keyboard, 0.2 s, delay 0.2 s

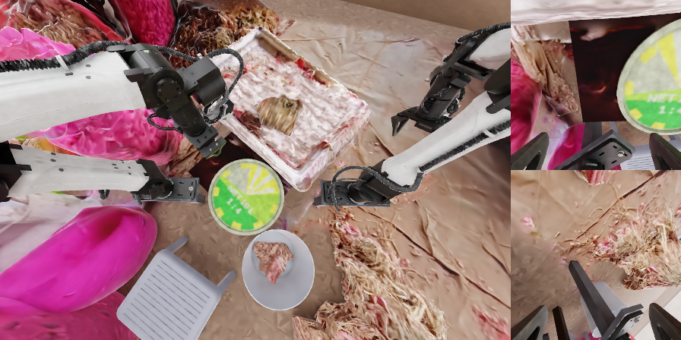R 502 508 245, 8 87 -49, 39 -48 -79, 93. L -152 446 214, 2 100 1, 69 -1 -72, 94. Camera 896, -2 96 27, 100 2 0

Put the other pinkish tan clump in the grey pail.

R> d44 f37 s5 i2 e9 l3
